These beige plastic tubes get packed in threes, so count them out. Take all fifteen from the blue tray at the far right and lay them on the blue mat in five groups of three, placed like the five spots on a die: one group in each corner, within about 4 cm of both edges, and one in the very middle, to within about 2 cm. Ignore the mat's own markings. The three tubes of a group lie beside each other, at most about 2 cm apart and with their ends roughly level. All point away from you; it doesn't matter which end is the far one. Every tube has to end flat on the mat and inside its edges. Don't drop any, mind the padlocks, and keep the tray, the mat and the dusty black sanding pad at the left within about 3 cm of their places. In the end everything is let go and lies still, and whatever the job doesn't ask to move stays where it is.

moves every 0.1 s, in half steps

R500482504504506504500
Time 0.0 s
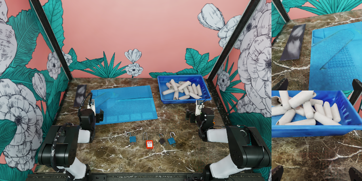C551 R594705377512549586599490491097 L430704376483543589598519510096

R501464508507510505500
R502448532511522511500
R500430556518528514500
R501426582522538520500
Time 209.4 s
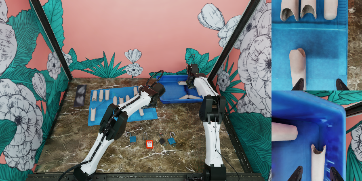C551 R611708434548575546584446500040 L518709388497591541599498512048

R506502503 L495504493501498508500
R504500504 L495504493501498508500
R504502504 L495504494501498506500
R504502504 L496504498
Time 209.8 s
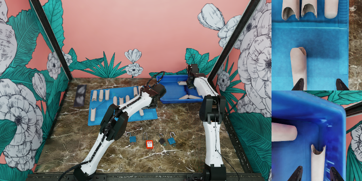C551 R611708434548575546584446500040 L518709387494591541599501512048

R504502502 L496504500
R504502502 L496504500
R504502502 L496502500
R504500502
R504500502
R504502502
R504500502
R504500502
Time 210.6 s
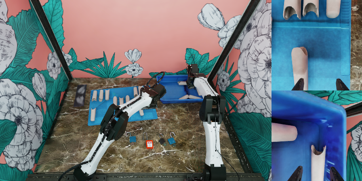C551 R611708435548575546584446500040 L517710387493591541599502513048

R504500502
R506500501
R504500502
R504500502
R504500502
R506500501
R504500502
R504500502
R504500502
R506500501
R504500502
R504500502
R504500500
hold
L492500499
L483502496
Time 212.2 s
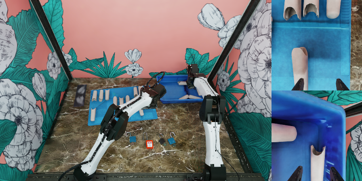C551 R611708435548574546584445500040 L517710387493591541599502513048

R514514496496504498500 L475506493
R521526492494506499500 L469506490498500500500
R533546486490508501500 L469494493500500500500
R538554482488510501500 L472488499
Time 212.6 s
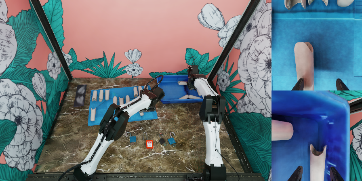C551 R614712434550575543583445500040 L514715384490592538599505513048

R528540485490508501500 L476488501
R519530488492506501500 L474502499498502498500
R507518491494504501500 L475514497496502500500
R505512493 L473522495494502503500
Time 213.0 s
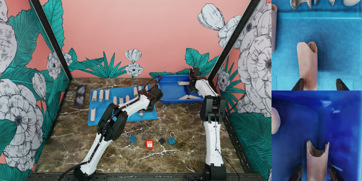C551 R618717432551577539583445500040 L511715384489592538599506513048

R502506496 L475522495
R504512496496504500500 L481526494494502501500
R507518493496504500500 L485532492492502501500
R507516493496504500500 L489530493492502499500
